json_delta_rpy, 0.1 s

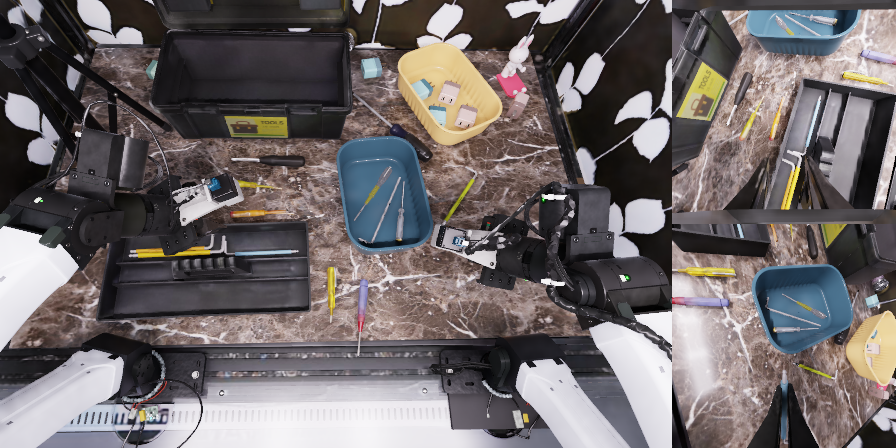R 194 -224 141, 45 41 -79, 89 -23 39, 7. L 239 181 141, 34 -47 -81, -92 -35 -19, 38. Camera 0 0 700, 38 -3 -93, -1 -100 3

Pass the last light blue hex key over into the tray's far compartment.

{"right": {"position": {"x": 3.5, "y": 9.1, "z": 5.9}, "rotation": {"roll": 2.9, "pitch": -0.7, "yaw": -0.2}, "grip": 0.00}, "left": {"position": {"x": 1.6, "y": -7.4, "z": 4.0}, "rotation": {"roll": -2.4, "pitch": -0.6, "yaw": 0.2}, "grip": 0.41}}
